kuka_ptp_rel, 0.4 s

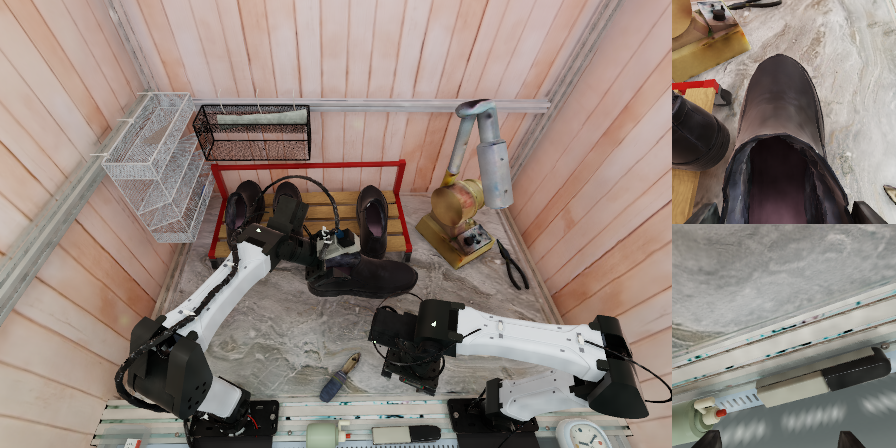R joints 71 80 64 -74 -10 93, 47 -79 131, -16 7 -98, -37 -93 0, 60. L joints -25 85 75 -44 44 52, 278 46 240, 9 -80 -59, -99 -3 -11, 68. Camera -120 78 871, 64 -2 -77, -1 -100 1

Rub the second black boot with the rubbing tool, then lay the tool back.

R: PTP_REL {A1 -0.01, A2 5.23, A3 2.38, A4 6.41, A5 -2.43, A6 5.09}
L: PTP_REL {A1 10.69, A2 0.35, A3 -3.82, A4 -7.94, A5 3.36, A6 17.69}
L: GRIP(27.7)
